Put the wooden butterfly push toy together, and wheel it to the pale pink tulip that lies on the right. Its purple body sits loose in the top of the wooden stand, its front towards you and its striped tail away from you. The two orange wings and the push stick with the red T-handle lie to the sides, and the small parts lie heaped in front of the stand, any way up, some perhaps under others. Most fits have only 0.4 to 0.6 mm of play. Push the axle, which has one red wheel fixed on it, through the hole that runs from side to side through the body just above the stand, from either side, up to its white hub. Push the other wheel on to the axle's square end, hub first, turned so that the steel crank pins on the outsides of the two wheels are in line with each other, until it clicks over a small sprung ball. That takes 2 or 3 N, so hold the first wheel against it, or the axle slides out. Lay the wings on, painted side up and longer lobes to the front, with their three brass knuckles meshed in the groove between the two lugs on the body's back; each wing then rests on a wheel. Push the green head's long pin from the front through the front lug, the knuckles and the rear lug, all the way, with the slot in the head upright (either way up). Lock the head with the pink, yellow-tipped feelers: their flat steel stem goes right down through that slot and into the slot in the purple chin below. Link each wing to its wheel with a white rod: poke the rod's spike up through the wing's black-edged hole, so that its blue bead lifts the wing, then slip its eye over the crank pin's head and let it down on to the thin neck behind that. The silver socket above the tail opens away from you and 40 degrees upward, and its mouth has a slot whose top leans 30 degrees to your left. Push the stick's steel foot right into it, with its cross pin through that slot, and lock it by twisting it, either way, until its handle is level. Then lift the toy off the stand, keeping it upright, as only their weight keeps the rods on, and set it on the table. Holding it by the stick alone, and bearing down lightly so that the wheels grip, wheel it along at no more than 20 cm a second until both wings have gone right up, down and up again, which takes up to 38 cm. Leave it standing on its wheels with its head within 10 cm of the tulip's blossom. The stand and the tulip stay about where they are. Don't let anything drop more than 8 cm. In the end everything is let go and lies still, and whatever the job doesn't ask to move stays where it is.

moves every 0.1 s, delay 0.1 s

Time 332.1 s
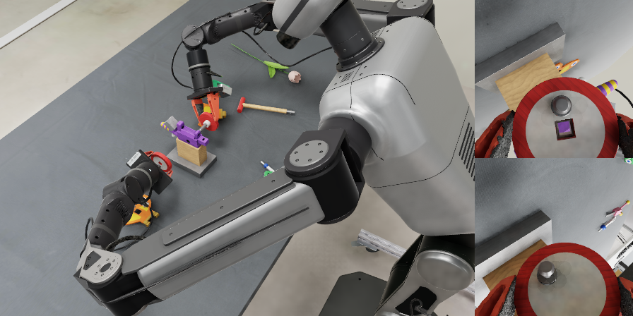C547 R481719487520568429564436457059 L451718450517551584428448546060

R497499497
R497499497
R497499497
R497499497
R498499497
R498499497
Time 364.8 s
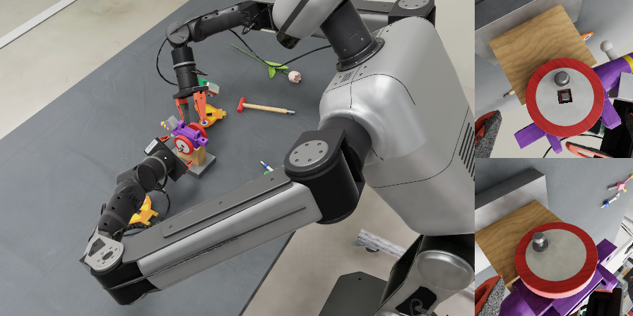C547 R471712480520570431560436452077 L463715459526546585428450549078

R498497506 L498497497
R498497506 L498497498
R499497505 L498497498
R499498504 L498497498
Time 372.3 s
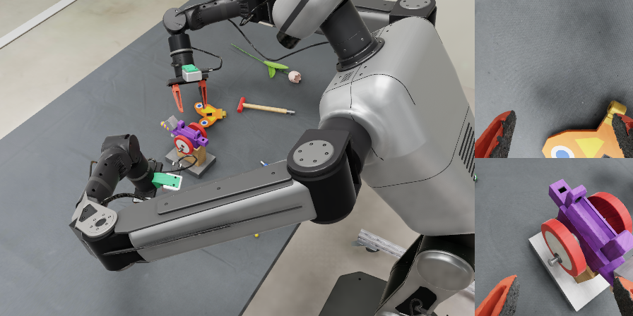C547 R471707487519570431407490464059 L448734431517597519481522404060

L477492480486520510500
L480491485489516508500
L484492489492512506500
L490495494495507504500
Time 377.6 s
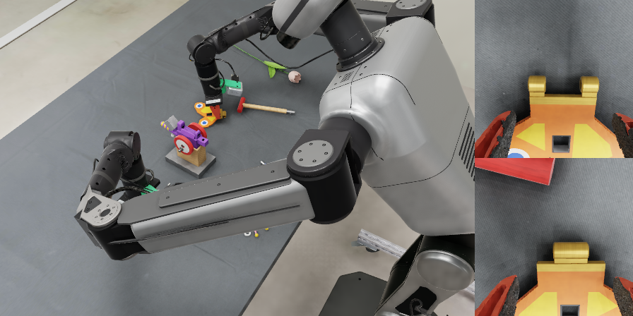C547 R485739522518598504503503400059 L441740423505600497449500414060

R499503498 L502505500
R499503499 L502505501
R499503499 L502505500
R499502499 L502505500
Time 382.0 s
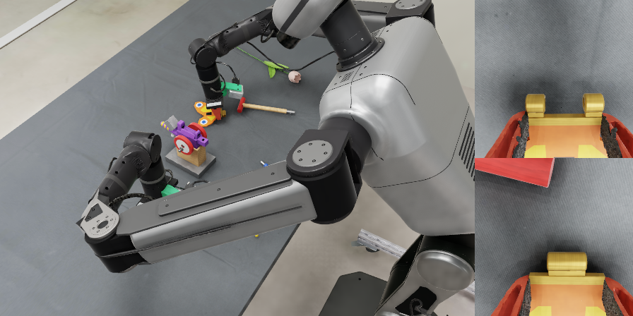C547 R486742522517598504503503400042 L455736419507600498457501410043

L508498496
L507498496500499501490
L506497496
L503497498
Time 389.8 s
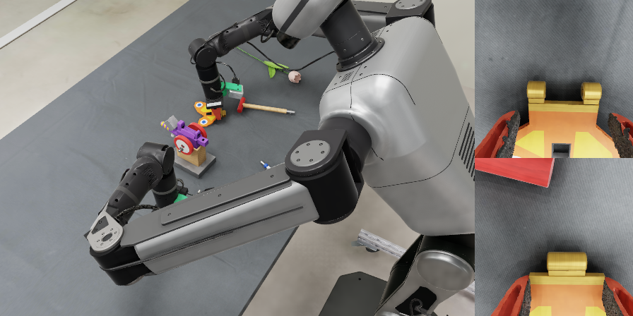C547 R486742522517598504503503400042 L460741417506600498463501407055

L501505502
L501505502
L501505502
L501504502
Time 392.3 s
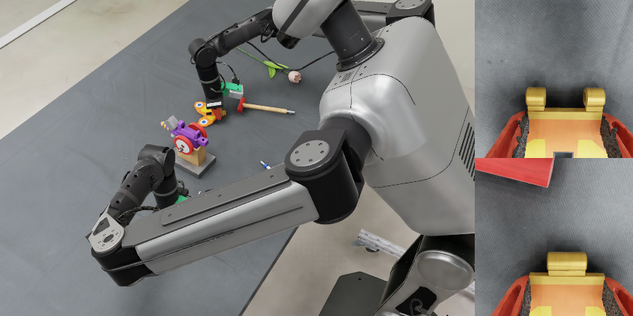C547 R486742521517598503503503400042 L460742417506600499463501407043

R499483500 L500481501
R498486503 L497484500
R498488503 L499485502499499500490
R499489502 L502484503499497500490
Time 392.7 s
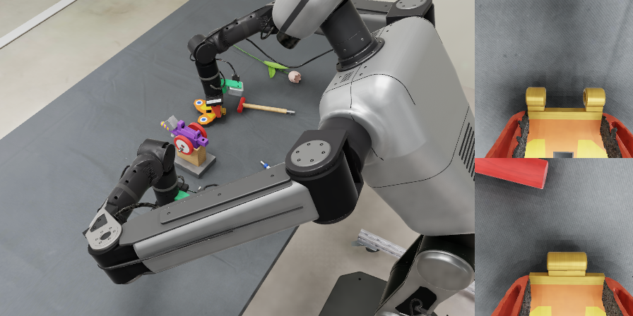C547 R486738521518598503503503400042 L461738418506600500464502407043

R500488501 L502481506499496500490
R499488501 L503481507499496500490
R499487502 L503480508500496500490
R499487502 L503481508500497500490
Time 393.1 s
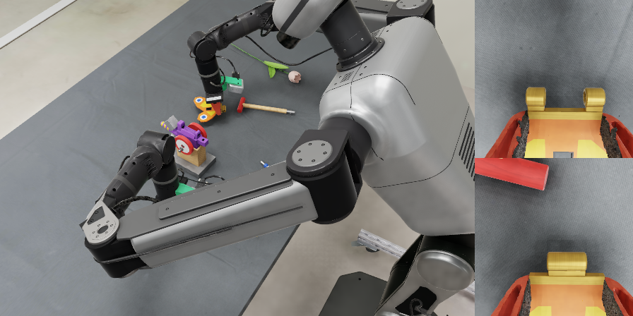C547 R486736521518598503503503400042 L461733419506600500471502404043

R499490502 L503482508500496500490
R499494502 L504483509499494500490
R500496501 L505484510499494500490
R500497501 L505484511500494500490
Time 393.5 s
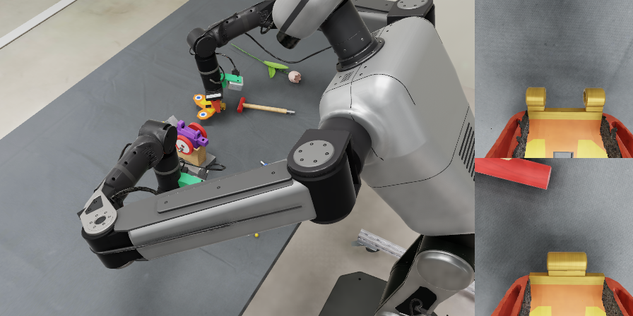C547 R486733521518598503503503400042 L462729423507600500479502402043

R499497501 L505484511500494500490
R499498501 L503487507500497500490
L503487507499497500490
L504486507499495500490
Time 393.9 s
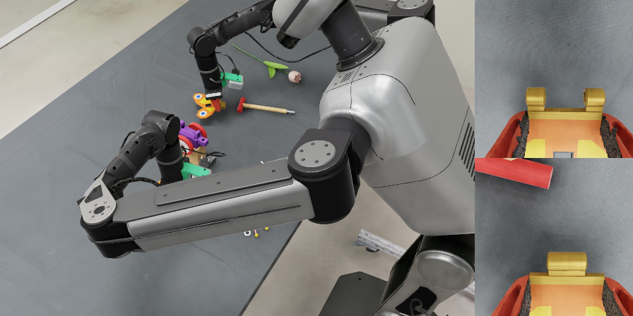C547 R485733521517598504503503400042 L464725426507600501488502401043

L505484510499494500490
L505484510499494500490
L505485510500495500490
L503487507500497501490
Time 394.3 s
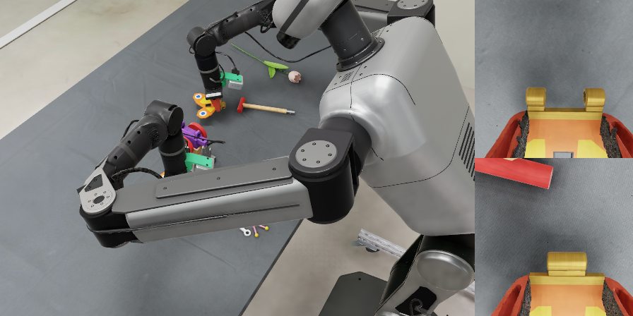C547 R485733521517598503503503400042 L466721431507600502498502400043

L502488505499497500490
L503488505499496500490
L503488506499496500490
L503488505499497500490
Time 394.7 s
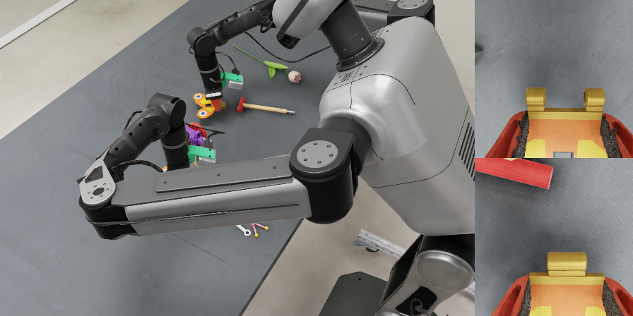C547 R485733521517598503503503400042 L467718433507600503504502400043

L502489505499497500490
L501490504499497501490
L501491503499497501490
L502491503
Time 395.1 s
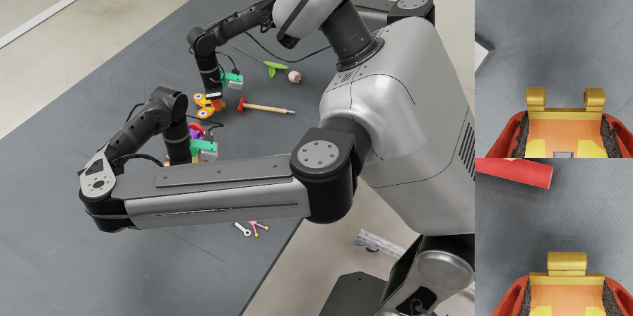C547 R485733521517598503503503400042 L468716435507600503509502400043

L502491502499498500490
L501491502
L500492501
L500493501500499500490
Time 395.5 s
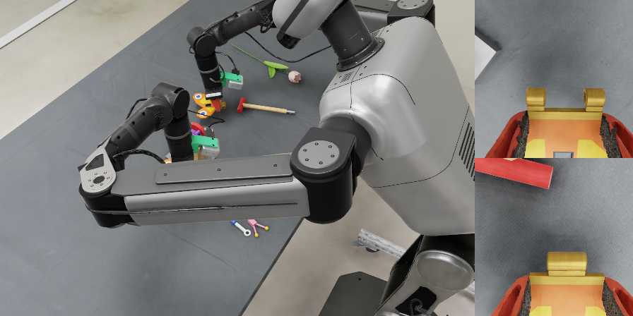C547 R485733521517598503503503400042 L469715436507600503511502401043

L501493501
L501493501499498500490
L501492501
L501493501
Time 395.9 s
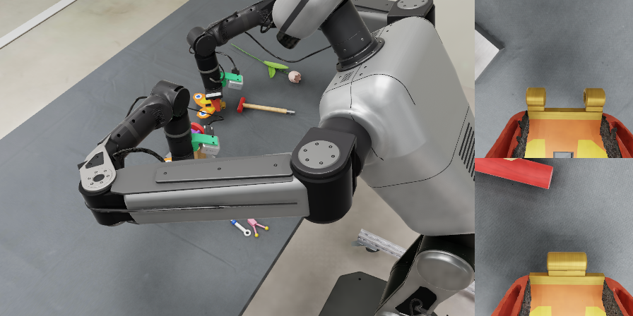C547 R485733521517598503503503400042 L469714437507600503514502401043

L500493501499499500490
L500493501
L500493501
L501493501500499501490
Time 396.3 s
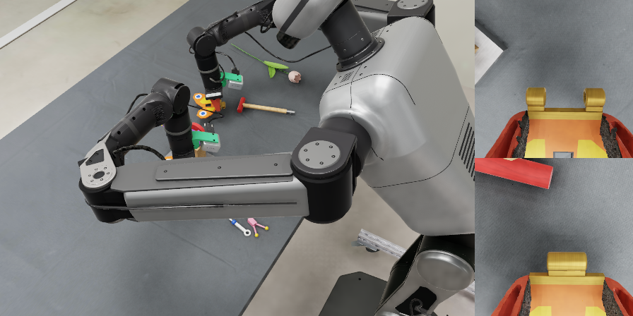C547 R485733521517598503503503400042 L469713438507600503515502401043

L501493501
L500493501499499500490
L500493501
L501493501
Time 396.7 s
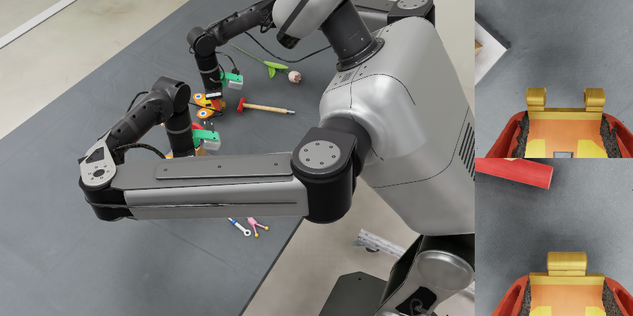C547 R485733521517598503503503400042 L469712438507600503517502402043

L500493500500499501490
L500494500
L500495499
L499495499
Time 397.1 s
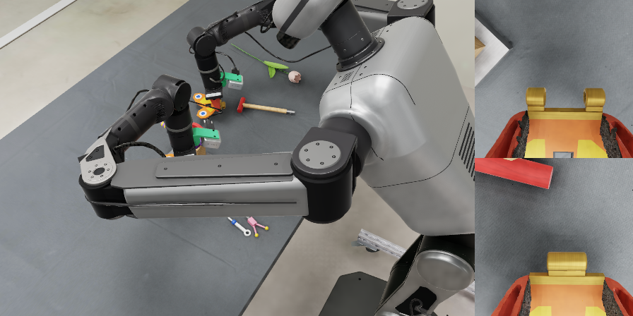C547 R485733521517598503503503400042 L470712439507600503519502402043

L499495499
L499495499
L500497499
hold
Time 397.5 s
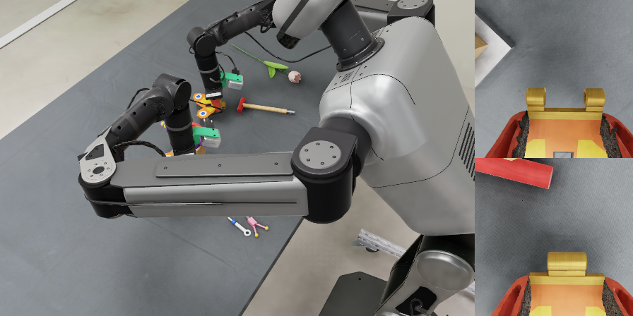C547 R485733521517598503503503400042 L469711439506600503519502402043

hold
L499498502499498499490
L497497510499491499490
L495494522499483500490
L495492531499477500490
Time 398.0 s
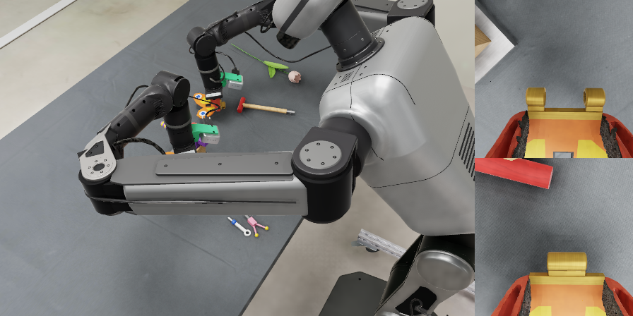C547 R485733521517598503503503400042 L468710442507600503532500405043

L496490538499474499490
L497488540500472499490
L499487540500472499490
L501488536500475499490
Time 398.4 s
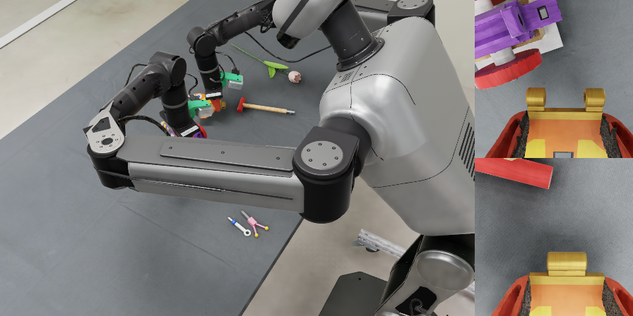C547 R485733521517598503503503400042 L466705455507600504567498426043

L502491530500481499490
L503494519500489499490
L502497509500496500490
L501499503
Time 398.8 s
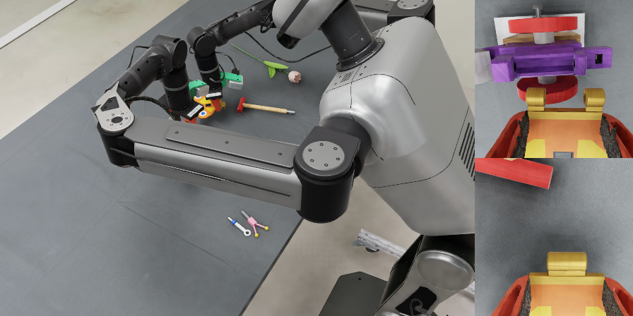C547 R485733521517598503503503400042 L467703463507600505579498439043

hold
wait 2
L499501502500499501490
L499502503
L498503503499499502490
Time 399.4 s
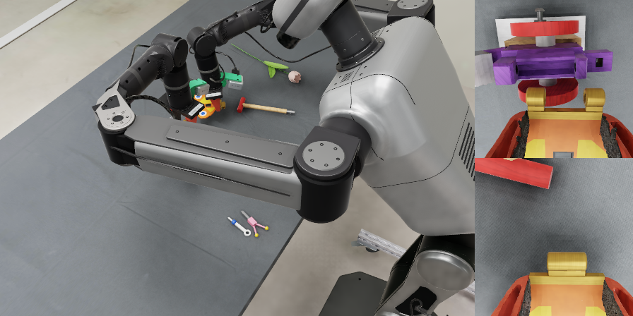C547 R485733521517598503503503400042 L467703464506600505580498440043

L499503502
L500503502499499502490
L499503502499498502490
L499503501
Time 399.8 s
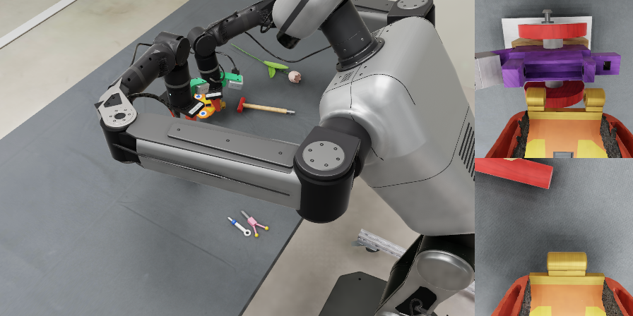C547 R485733521517598503503503400042 L466703465503600504581500441043

L500503501
L499504501499499501490
L499504501498499502490
L500504501
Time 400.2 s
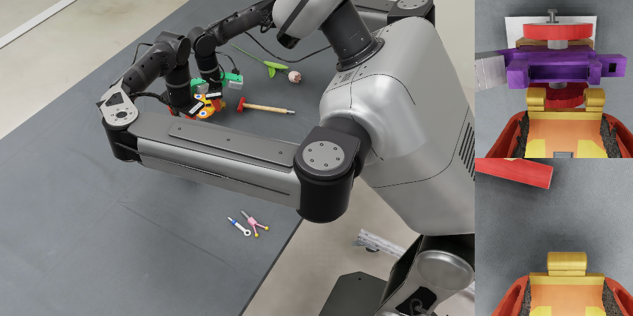C547 R485733521517598503503503400042 L466703466502600503582500442043

L500503502499499502490
L499504501
L500504501499499501490
L500503500
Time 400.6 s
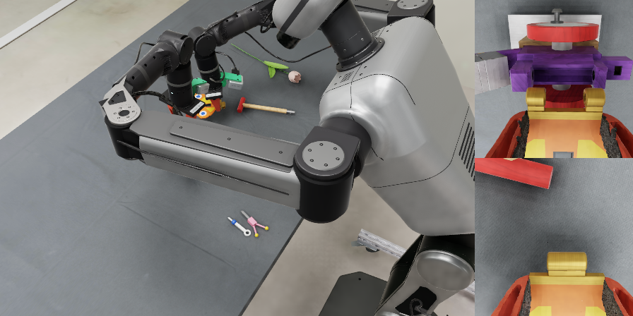C547 R485733521517598503503503400042 L466704466500600502582501443043

hold
hold
hold
hold
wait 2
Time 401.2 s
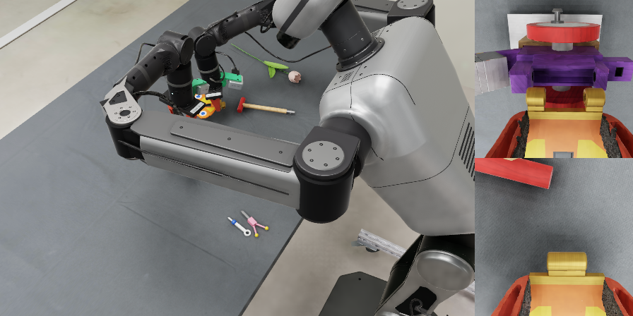C547 R485733521517598503503503400042 L466704466500600502582501443043

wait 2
L501502501
L502503502499500501490
L502505502
L502505502
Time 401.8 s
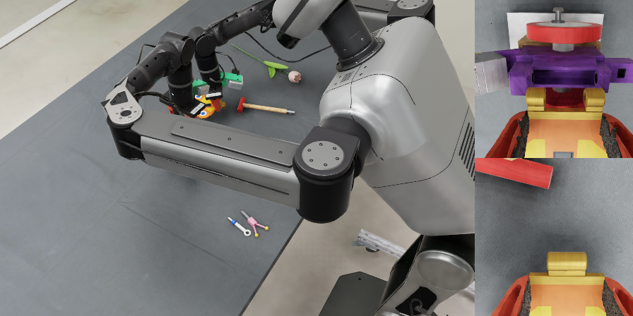C547 R485733521517598503503503400042 L466705467499600501583502444043

L501505500
L500504500
L500504500
L500504500
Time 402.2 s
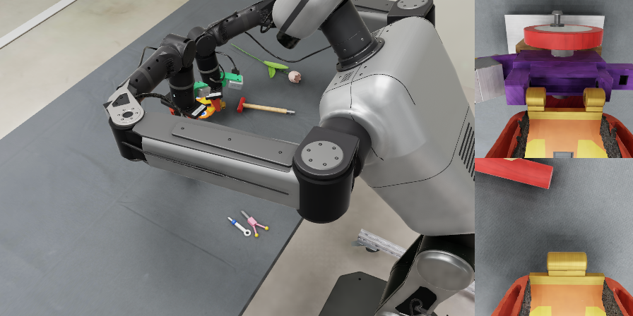C547 R485733521517598503503503400042 L466707467499600501583501444043

L500503500
L500503500
L500503501
L500503501
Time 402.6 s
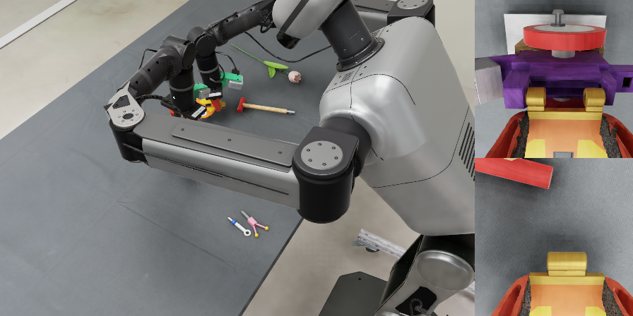C547 R485733521517598503503503400042 L466709467499600501583501444043

hold
L500501500
L500502500
L500503500
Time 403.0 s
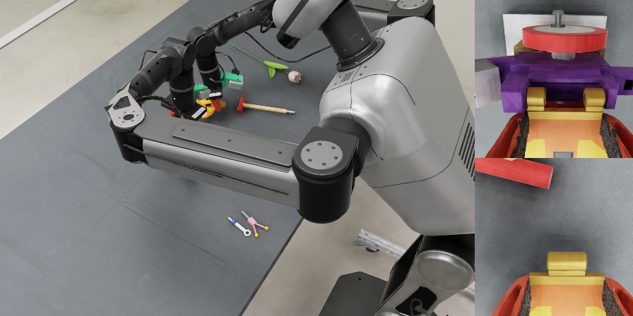C547 R485733521517598503503503400042 L466709467499600501583501444043

L500503500
L500503500
L500503500
L500503501
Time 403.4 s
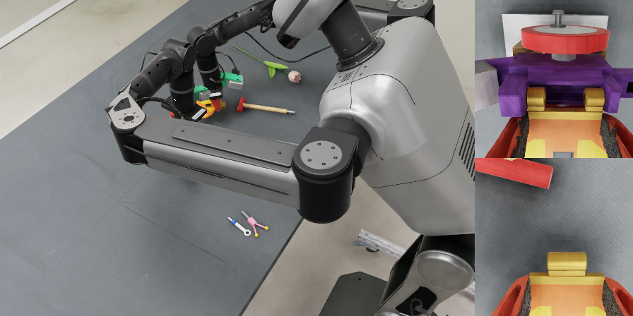C547 R485733521517598503503503400042 L466710467499600501583501444043

hold
hold
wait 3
L500500500500500500514
L500500500500500500512
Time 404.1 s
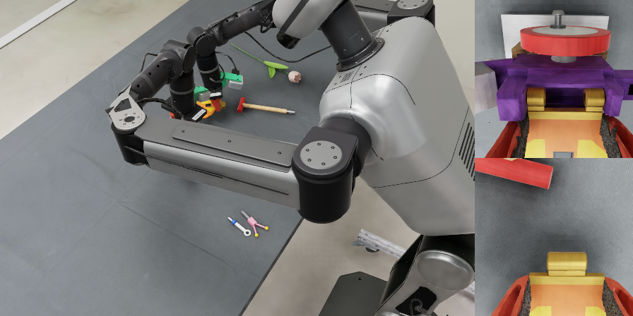C547 R485733521517598503503503400042 L466711467499600500583501444043

L500494500500500500511
L501488500
L501483500
L500482500
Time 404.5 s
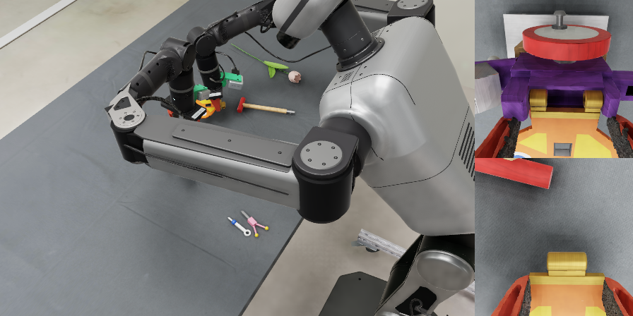C547 R485733521517598503503503400042 L466709467499600501583501444054

L501485499
L502486499
L502485499
L501483499
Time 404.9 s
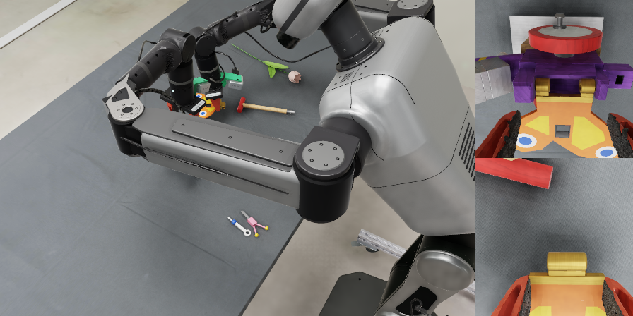C547 R485733521517598503503503400042 L466703468499600501583502444054

L501483499
L501490499
L501496499
L502499498
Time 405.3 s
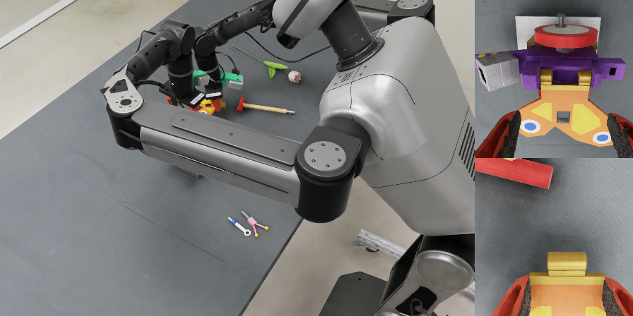C547 R485733521517598503503503400042 L466699468498600501583502444054

L502499498
L502499498
hold
hold
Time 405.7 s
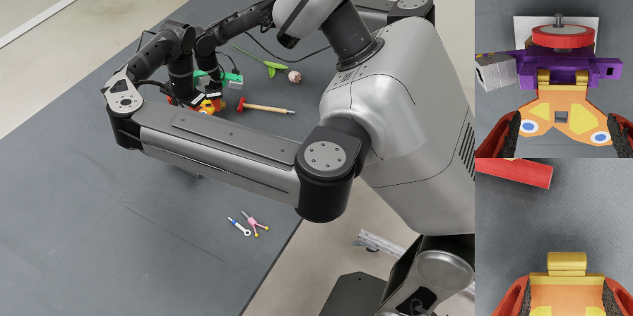C547 R485733521517598503503503400042 L466699468499600501583502444054

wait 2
R504497497500502501490
R508493494500505501490
R510491493501506501490
R509491496501505501490
